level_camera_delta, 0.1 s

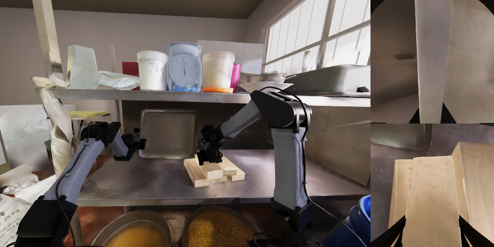R 127 347 651, -9 82 57, 98 -3 20, 76. L -297 300 889, 28 -7 96, 96 0 -29, 5. Camera 424, 0 19 98, 100 -2 0

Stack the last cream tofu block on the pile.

R492477518509498504498 L500493499504500500495
